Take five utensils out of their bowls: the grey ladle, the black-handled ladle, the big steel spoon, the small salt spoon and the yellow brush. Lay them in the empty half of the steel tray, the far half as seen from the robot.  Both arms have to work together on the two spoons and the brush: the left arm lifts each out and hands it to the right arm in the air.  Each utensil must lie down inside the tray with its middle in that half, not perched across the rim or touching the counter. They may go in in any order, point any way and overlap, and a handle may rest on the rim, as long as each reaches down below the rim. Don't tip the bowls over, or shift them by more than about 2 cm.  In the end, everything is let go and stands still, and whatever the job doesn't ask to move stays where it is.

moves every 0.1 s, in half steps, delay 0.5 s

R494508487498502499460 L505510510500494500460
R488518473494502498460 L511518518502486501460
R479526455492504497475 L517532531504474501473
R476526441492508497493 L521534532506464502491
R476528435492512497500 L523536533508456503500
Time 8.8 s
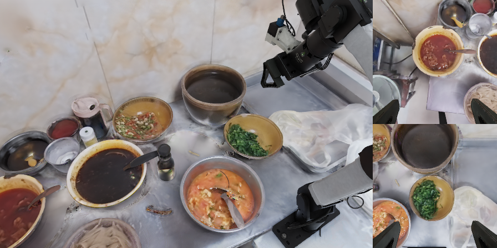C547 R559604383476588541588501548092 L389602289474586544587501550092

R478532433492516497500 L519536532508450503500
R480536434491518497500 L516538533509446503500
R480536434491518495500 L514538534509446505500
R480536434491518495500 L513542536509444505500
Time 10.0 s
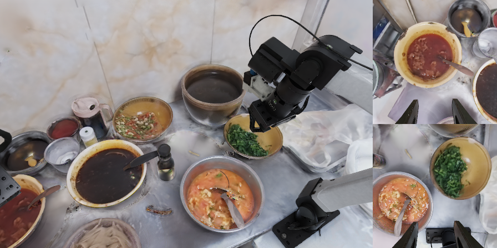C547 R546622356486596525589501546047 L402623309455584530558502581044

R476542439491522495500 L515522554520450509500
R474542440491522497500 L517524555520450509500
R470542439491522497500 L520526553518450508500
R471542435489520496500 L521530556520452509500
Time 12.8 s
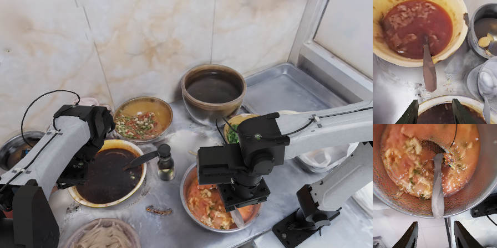C547 R530647316501600504597498525047 L416652337438578492478493597044

R499512508 L495504496494502504500
R499522515498500499500 L488510492491502508500
R500536523496500499500 L479518487486502510500
R500542530494500498500 L474522483485502512500
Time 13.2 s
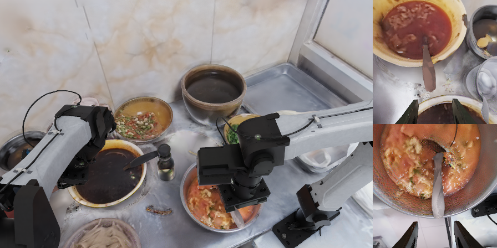C547 R530647316501600503597498525047 L416652337437578492478492597044

R504532525 L475522481486502510500
R504528518 L474524483487502506500
R502526513 L475524487490502503500
R502526511498498499500 L474522489491502501500
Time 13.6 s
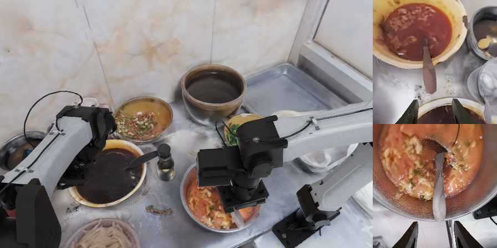C547 R529649317500600503597499525047 L415652337436576491478493597044

R503522510 L473520487491500501500
R501516509 L475516487493500502500
R501514509 L477516488493500502500
R501514509 L479516488494502500500
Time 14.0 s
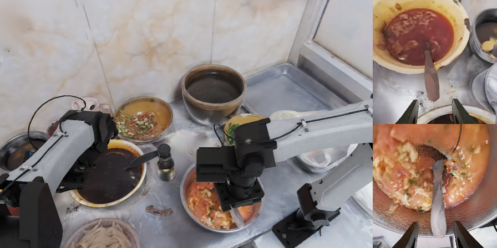C547 R529655320501600501597499524047 L414655335432573489480496598044

R502516507 L477514488494500500500
R502516507 L477514486494500500500
R502510507 L479508488
R502504507 L483506488
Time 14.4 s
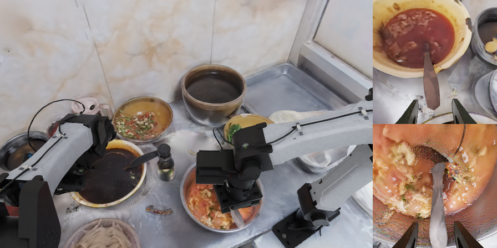C547 R530659320501600500597499524047 L412657335432572488480497598044

R501500509 L485502489
R499500508 L487502489
R500500506 L486502491
L486502491
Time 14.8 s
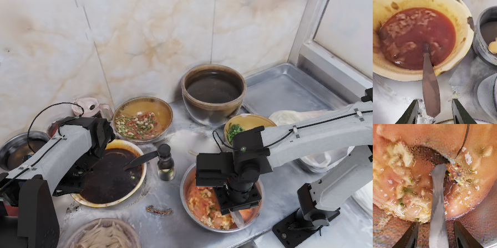C547 R530662320501600500597499524047 L410659335431572488480497598044

L488500492
L493496496
L498492499
L500492500
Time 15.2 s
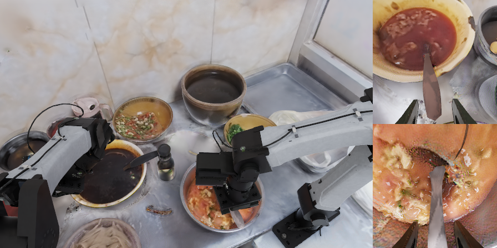C547 R530662321501600500597499524047 L410659334431571487480498598044

L500492500
L500492500
L500490500
L500492500
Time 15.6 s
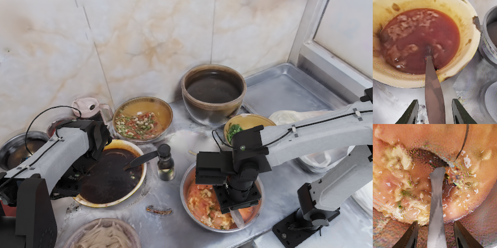C547 R530662321501600500597499525047 L408660333431571486480501598044

L500494500
hold
hold
hold
R500500500498500499460 L500502500498500499460
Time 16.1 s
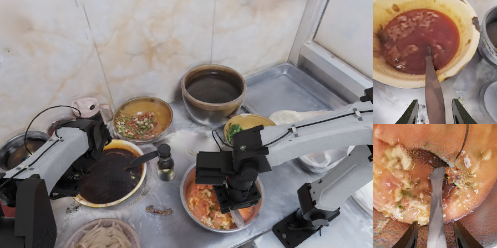C547 R530662321501600500597499525047 L408660333431571486480500598044

R500500500498500499460 L500502500498500499460
R501500498500500500476 L500502500500500500479
R501500498500500500480 L500502500500500500479
R501500498500500500480 L500502500500500500479
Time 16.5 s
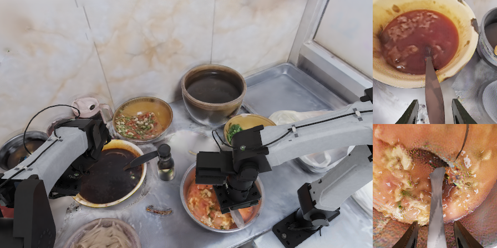C547 R530662321501600500597499525047 L408659333431571486480499598044

R501500498500500500480
R500482500504500499490 L500486500499502502490
R500464500508500501490 L500472500501502504490
R496438505517500506490 L501448503503506510490
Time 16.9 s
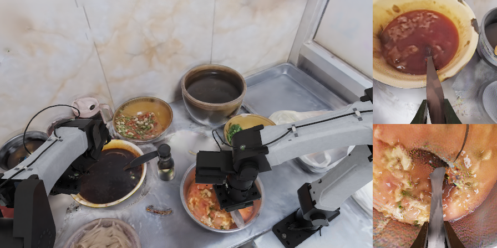C547 R530662321501600500597499524021 L408659333431571486480499598022

R482412509525498515490 L503424510506510515490
R479394518533498522490 L508404520509518522490
R483390526538498524490 L514396526510524527490
R486394533544498526490 L526400530506530532490
R490396537547498524490 L528408529505534535490
R492408537543500523490 L524420527504530533490
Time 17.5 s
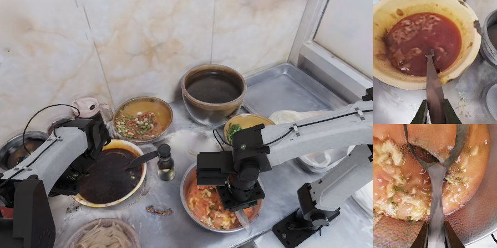C547 R533659321506600502597494525021 L408657332430570484480502598022

R490416535537500523490 L518428521503526528490
R488438528527502520490 L511450517501518522490
R487456519518502517490 L507464511502512513490
R489468513512502515490 L508476509503508510490
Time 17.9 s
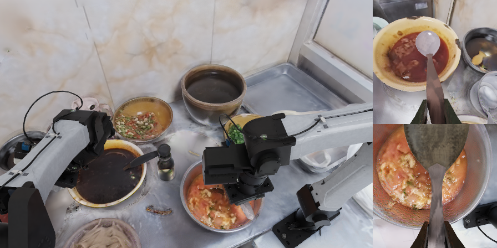C547 R533645322500598517596495529021 L409645334422562494491498600022

R490470509510502514490 L508480507504506508490
R491470508508502513490 L510482508502506505490
R491472508508502513490 L511482506502506505490
R491476508505500510490 L509484505503504503490
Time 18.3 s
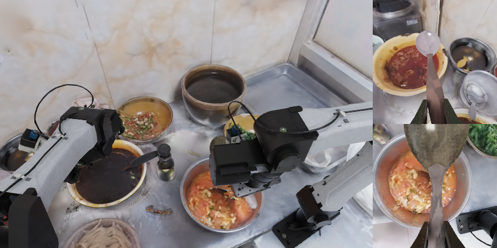C547 R533638326495595531595495530021 L411637336415553503502498600022

R494484504504500506490 L504488506
R497492503 L501492504
L501496504
L501496503
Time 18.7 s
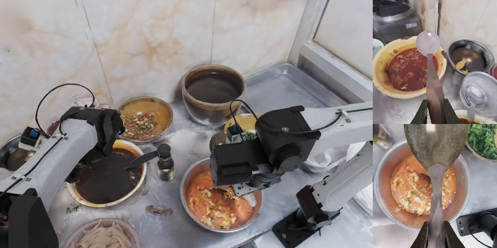C547 R533636326493594533596497529021 L411636337414551504504499600022

hold
hold
hold
hold
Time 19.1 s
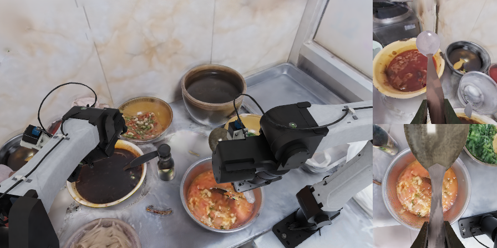C547 R532634327490593536596500529021 L412635337414550505505498600022

R508500513
R515496530
R524492553500496500490
R534492567501494498490
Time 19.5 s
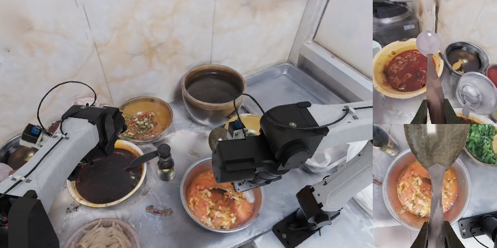C547 R532633327489593536596500529021 L412634337414550506505497600022

R541496571501490496490
R541504571501486492490
R542510569499482489490
R541514567498480489490
R542516563498478489490
R543516561495478490490
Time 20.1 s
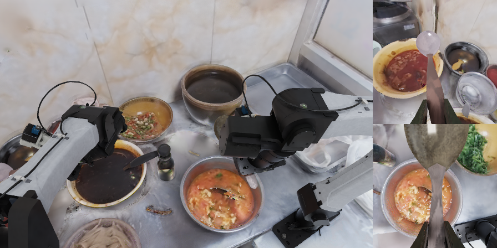C547 R535630335488592537597502525021 L412634338414550506505497600021

R541518560495476490490
R537518559494476492490
R535520558494474494490 L512500502499506502490
R533520558493476496490 L526496505499514504490
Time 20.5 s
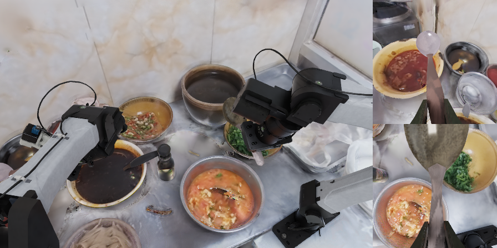C547 R542627350487591540597503524021 L412634337414550506505497600021

R531522559492476497490 L544492509497524508490
R526522560492476499490 L551486505492532512490
R525518562495476502490 L556480504489536515490
R524512565497476503490 L556478502488538517490
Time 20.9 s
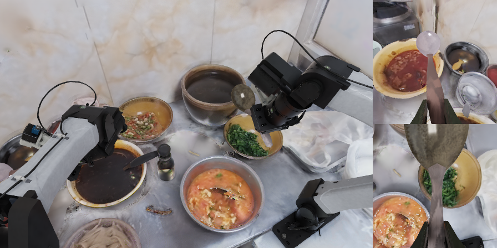C547 R550626363489590541597500525021 L412634337414550506505497600021

R524504567498478506490 L556478502487538519490
R522500571500478506490 L556480502485538520490
R523500574502480507490 L556482502484538522490
R523500574503480510490 L556486502483540524490
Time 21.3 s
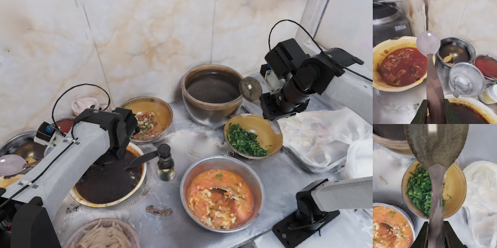C547 R558628375491591540596498527021 L421634340414549518518496598021

R525500574503480510490 L556486502483540524490
R525500576503482510490 L555486500481540525490
R524500578503482510490 L555488500481538525490
R524502578503482510490 L555492500480538527490
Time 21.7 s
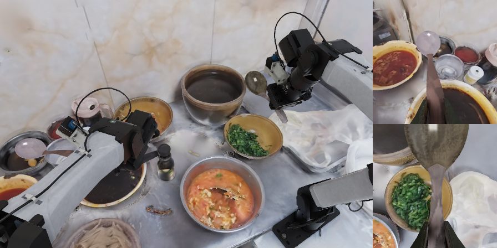C547 R565629386491592538595497530021 L432630342417544535538497593021

R526502579505484510490 L557494500480538527490
R528502579505484510490 L557496500480540527490
R529504577505486510490 L557498500480540527490
R531508576505486510490 L557500500480540527490
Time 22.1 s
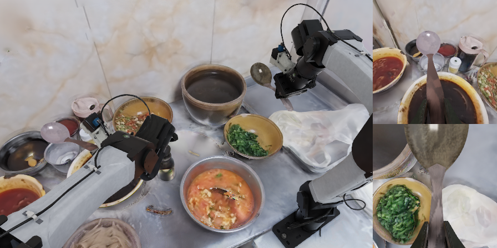C547 R573630398489592538594497533021 L444628345424539552557501582021

R532518572505486510490 L561506502480542527490
R536526569505486510490 L564508503479542525490
R537538564503488510490 L566512504479544525490
R539546558503488510490 L568512506481544523490
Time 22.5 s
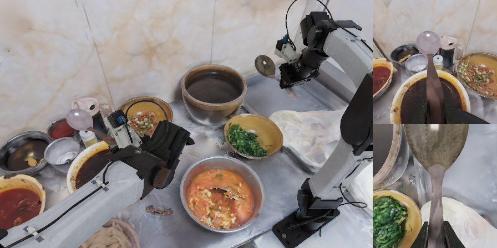C547 R579630411488592538593497536021 L455625347433535566572508569021

R538554551505490510490 L568514506483544524490
R538560545505490510490 L570514505483544524490
R535564539502490511490 L572514506484546522490
R535572533500490513490 L574516506484546522490
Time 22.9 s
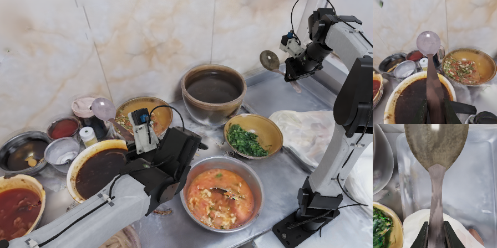C547 R587633422487591539592497538021 L466623349445531577583517553021

R533576533501492511490 L575520509485546520490
R533574533501492511490 L579522510485548520490
R521578524501492511490 L580522513487548519490
R513578517501492511490 L578522514488544517490
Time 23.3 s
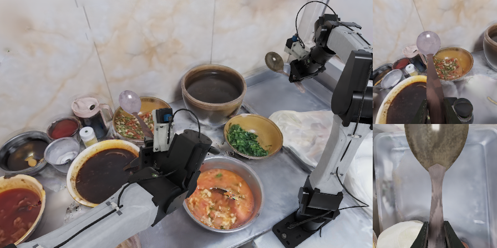C547 R595641430487591540592496539021 L477623351459530586590526534021

R504566508501492511490 L568522513491536514490
R494568494495492513490 L563522515492532512490
R491570489495494513490 L557522513492530510490
R490568486495494515490 L552518514493528508490
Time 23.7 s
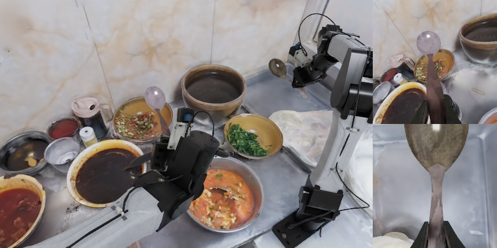C547 R602651435487591540592497539021 L487622352473532591593533517021

R489562483493494514490 L547518512496524507490
R491554484495494513490 L543516510496520505490
R490550486495494513490 L538518511497518503490
R491550484495494513490 L537518510497518503490
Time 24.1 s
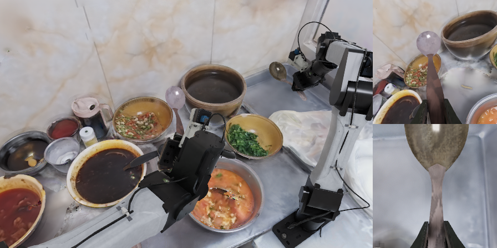C547 R605659439487590542592494540021 L496622353487534593592540498021

R490550486495494513490 L537516510497518503490
R491552484495496513490 L537516510497518503490
R491548484495496513490 L535516510497516501490
R489542483495496513490 L529516508497512501490
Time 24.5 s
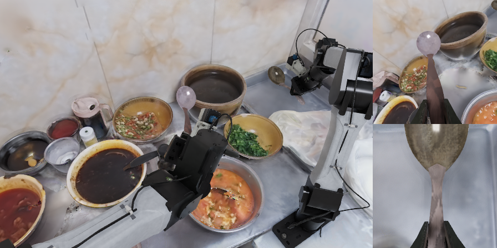C547 R605664439487590542591495540021 L500623354493535593590543490021

R491536484495496513490 L525516508497510501490
R491534484495496513490 L523516508498508499490
R491534484495496513490 L520516509498508499490
R491534484495496513490 L519518506497508501490
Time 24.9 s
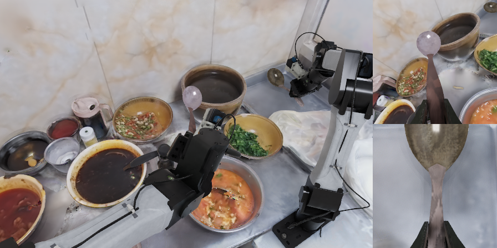C547 R605666439487590542591495540021 L503623354497536593589544485021

R490528486494496511490 L515516505497508501490
R492516493497496508490 L509508503
R492504497501496504490 L506500502
R496500499
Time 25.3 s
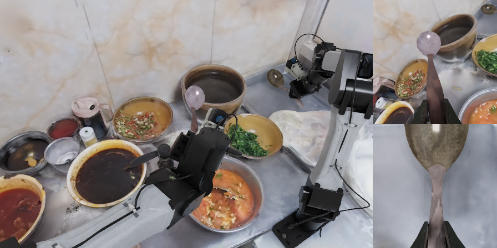C547 R605667439486590542591495540021 L504623355499536593588544484021

hold
hold
hold
hold
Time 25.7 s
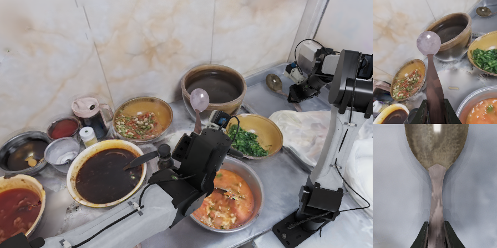C547 R604671437482590539591500542021 L506625355502537593587545480021

hold
hold
hold
R502496501500500500518
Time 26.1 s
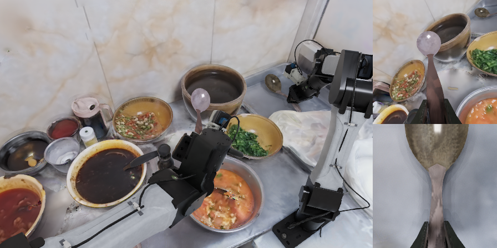C547 R603671437480590539591501542021 L506625355503537593587544480021

R502496501500500500518
R502478501500500500515
R499460502
R499432504
R501402515508500496500
R492384512510500495500
R484372509515500494500
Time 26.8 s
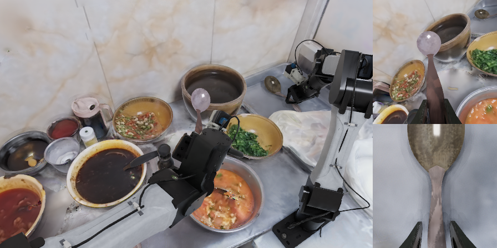C547 R604672437480590539591502542037 L506625355503537593587544480021

R472372501515500494500
R460380495512500496500
R444394485508500496500
R439404479506502496500
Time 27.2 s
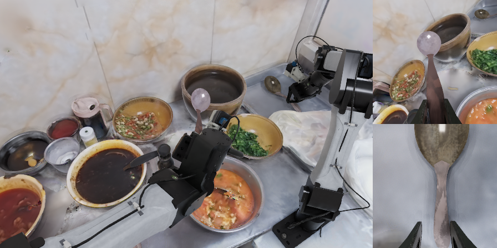C547 R603669434479592534591506542037 L506625355503537593587544480021

R439410473505506498500
R439416469503510499500
R437426462500514500500
R433436456497516503500
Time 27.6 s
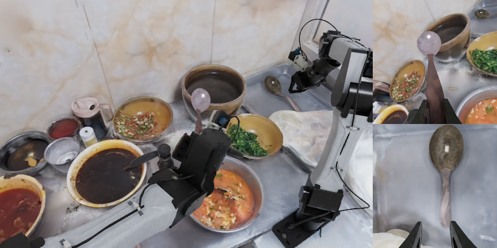C547 R599653432478591535590505543037 L506625355503537593587544480021

R433448450494518504500
R433458441490520505500
R433468437487522506500
R433470437487522506500
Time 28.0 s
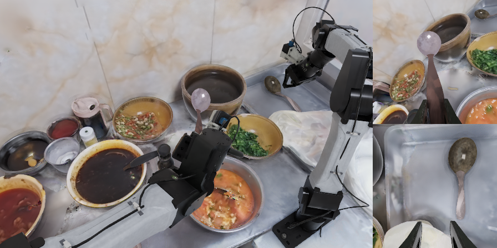C547 R591644428478591534590506544037 L506625355503537593587544480021

R435470438487522506500
R435470438487522506500
R435472438487524506500
R435472438487524508500
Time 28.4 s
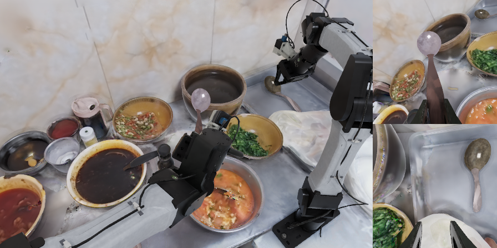C547 R578636420477592532592510538037 L506625355503537593587544480021

R437472436487524508500
R437474436487524506500
R438474434487524506500
R438474434487526506500
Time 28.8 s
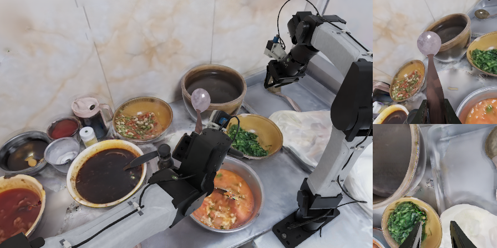C547 R567632411474593526594517531037 L506625355503537593587544480021

R440474435487526506500
R442476436487526506500
R442476436487526508500
R442476436485526507500
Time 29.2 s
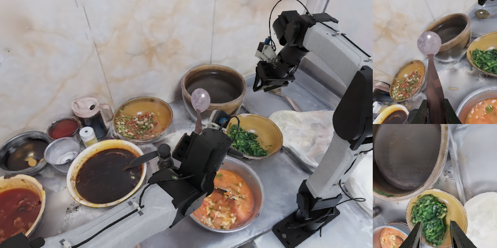C547 R555629402472593522595523522037 L506625355502537593587544480021

R442476436485526506500
R441472438487526506500
R440466441490526509500
R441460444492526510500
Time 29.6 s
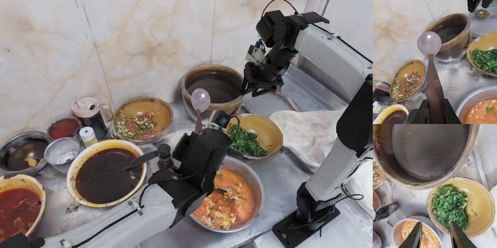C547 R544625393469593518595529513037 L506625355502537593587544480021

R441456444492526510500
R445456450493526508500
R462460464496522507500
R470466471497522508500
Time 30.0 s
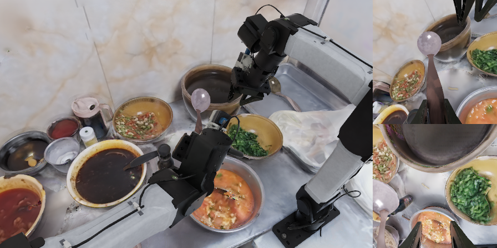C547 R533624383467594511594533503037 L506625355502537593587544480021

R473470474498518506500
R471470473498516506500
R474468478502514505500
R482472485502512505500
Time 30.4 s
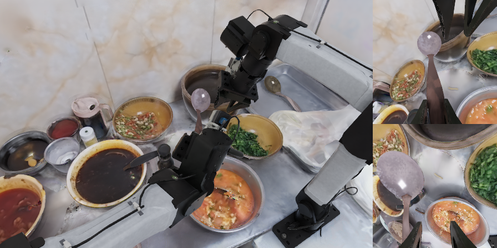C547 R522621374464593508593537493037 L506625355502537593587544480021

R487476489503510503500
R488474492503508503500
R484474490505508504500
R482476490503508503500
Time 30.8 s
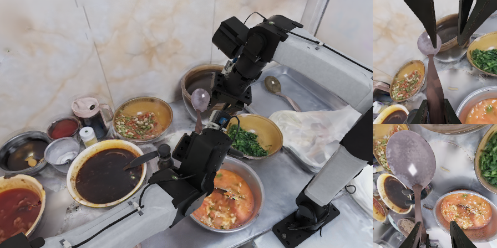C547 R518619369462592506591539486037 L506625355502537593587544480021

R485480489504508501500
R487480494504506501500
R492482497504506501500
R496484501506504500500
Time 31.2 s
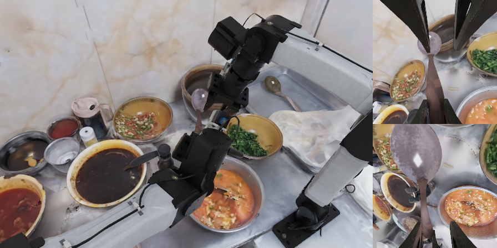C547 R515618367461592505590540482037 L506625355502537593587544480021

R496486501506504500500
R496488501506504500500
R497486501506504500500
R499488504506502500500
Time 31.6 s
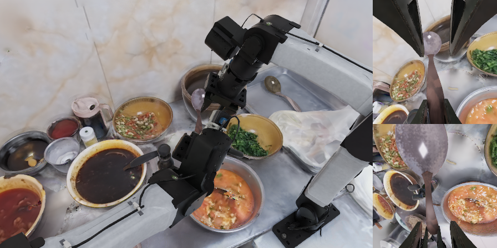C547 R513617366460591505589541480037 L506625355502537593587544480021

R499490504
R500496500
hold
hold
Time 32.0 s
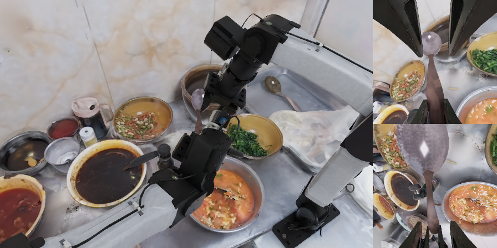C547 R513616365460591506589541480037 L506625355502537593587544480021

hold
hold
R494510498502494501500
R488520498504490499500
